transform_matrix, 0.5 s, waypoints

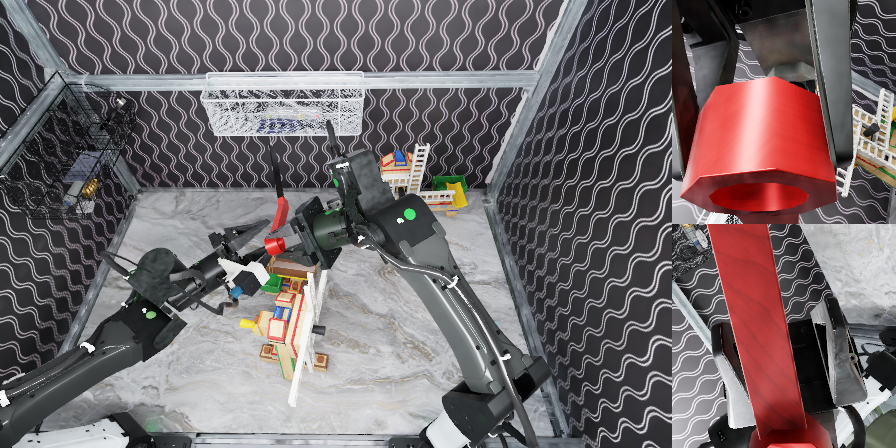R 259 -5 402, 9 87 -49, -50 -38 -77, 33. L 300 22 367, 57 -81 13, -33 -36 -87, 45. Camera -101 -108 914, 62 1 -79, 1 -100 -1
right matrix: 0.859 -0.502 0.095 0.259 -0.320 -0.384 0.866 -0.005 -0.399 -0.775 -0.491 0.402; gripper: 0.033
left matrix: -0.755 -0.326 0.569 0.300 -0.455 -0.363 -0.813 0.022 0.472 -0.873 0.126 0.367; gripper: 0.045

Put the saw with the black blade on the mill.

right matrix: 0.859 -0.503 0.094 0.259 -0.320 -0.384 0.866 -0.005 -0.399 -0.774 -0.491 0.402; gripper: 0.000
left matrix: -0.753 -0.315 0.578 0.306 -0.458 -0.381 -0.803 0.015 0.473 -0.869 0.142 0.373; gripper: 0.044
